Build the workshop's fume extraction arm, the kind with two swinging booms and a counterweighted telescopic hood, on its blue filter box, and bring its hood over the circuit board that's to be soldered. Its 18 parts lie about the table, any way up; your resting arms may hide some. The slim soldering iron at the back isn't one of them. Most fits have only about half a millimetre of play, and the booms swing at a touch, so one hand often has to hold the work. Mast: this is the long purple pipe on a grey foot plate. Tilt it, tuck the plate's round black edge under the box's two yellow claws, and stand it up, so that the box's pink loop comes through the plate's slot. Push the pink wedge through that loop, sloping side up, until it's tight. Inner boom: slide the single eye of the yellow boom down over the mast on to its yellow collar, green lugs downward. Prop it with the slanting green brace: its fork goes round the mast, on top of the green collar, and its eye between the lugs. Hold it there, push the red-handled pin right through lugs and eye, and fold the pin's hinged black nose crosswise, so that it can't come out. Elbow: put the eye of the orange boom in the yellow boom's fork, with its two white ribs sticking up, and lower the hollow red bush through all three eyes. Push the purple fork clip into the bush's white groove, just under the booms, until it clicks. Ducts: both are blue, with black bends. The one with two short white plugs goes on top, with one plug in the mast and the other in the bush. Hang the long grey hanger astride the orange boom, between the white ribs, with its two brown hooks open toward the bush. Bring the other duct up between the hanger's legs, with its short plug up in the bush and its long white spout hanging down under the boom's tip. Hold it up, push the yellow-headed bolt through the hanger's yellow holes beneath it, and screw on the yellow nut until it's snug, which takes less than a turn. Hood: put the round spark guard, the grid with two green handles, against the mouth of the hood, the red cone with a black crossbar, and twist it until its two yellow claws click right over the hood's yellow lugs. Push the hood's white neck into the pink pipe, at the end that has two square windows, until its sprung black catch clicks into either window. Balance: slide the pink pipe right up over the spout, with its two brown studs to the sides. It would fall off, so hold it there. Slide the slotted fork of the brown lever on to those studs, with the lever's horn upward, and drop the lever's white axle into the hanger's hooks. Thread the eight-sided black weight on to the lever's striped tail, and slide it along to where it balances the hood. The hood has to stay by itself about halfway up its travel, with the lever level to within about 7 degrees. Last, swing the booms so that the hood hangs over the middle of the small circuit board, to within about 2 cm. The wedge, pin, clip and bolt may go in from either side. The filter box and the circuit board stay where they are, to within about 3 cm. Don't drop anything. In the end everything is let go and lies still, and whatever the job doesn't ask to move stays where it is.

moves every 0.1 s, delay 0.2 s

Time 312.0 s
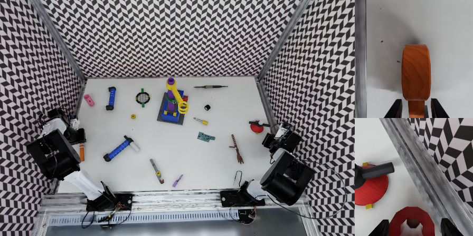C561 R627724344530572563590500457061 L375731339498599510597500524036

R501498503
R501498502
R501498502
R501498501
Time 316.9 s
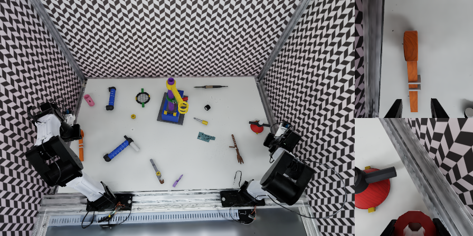C561 R627723345530570564590501457041 L376715337497600509597500523036

L500502499
L500502499
L500502499
hold
L501502499
hold
L501502500
R499494500 L501502500
R499487500
R494479502499495500490
R490471504499490500490
R482465507501483498490
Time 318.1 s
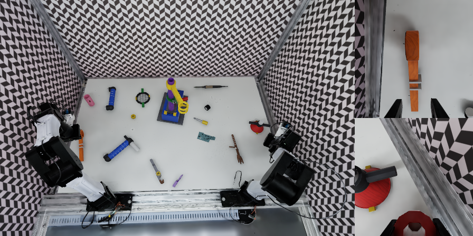C561 R627723344529571564590501457041 L376715337497599510597501523036

R475462509502478497490
R466465509502475497490
R459468508502475497490
R465473508503479497490
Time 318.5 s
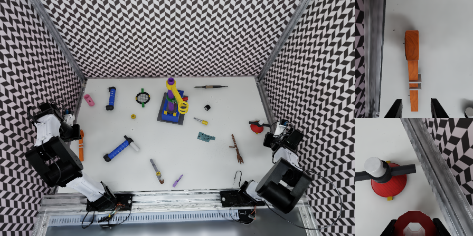C561 R621717344518573566596502471041 L376715337497600510597500523036

R463476507503481498490
R462479507503482498490
R457479508503482498490
R456481508503483497490
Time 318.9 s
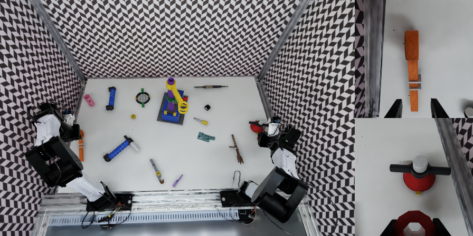C561 R609713345504573568600502492041 L376715337497600510597500523036

R456485507503485498490
R456490505502486498490
R471493502501491499490
R472495502501493499490
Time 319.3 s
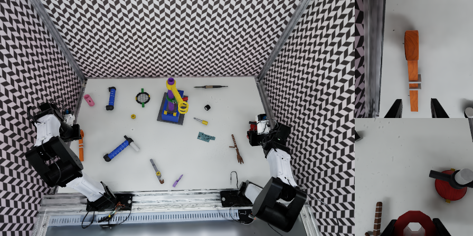C561 R595710347492572569599501510041 L376715337497600510597500523036

R469495504501493499490
R460496505501491498490
R474493505502495498490
R477493505503497498490
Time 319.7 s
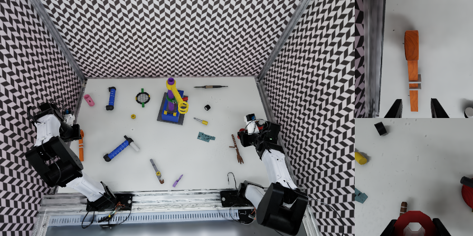C561 R583711347482573566597502524041 L376715337497600510597500523036

R474493506504496498490
R464493508504494498490
R476491509505497498490
R477490511506498499490
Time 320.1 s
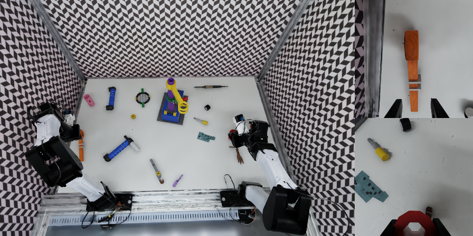C561 R569713346474575561593503537041 L376716337498600509597500523036

R474492511505498499490
R463494510505495499490
R474492510505498499490
R476490511506499500490
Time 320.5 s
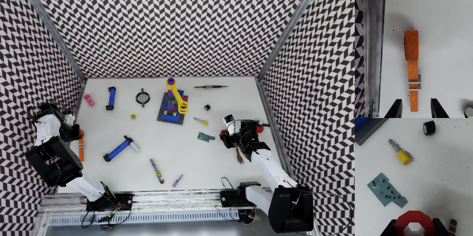C561 R558714345468575559589502545041 L376716337498600509597500523036

R473490512506499500490
R463491512506497500490
R472488513506499500490
R473484516508500501490
